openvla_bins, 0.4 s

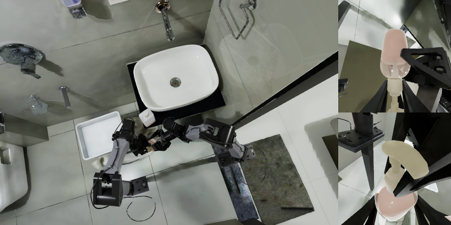R -94 181 1157, -82 49 30, -53 -84 -9, 66. L -105 189 1107, 58 31 75, 56 -83 -9, 28. Camera 1193, 0 -26 -97

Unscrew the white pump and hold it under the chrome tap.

122 126 127 117 134 162 72 119 122 127 116 141 78 0
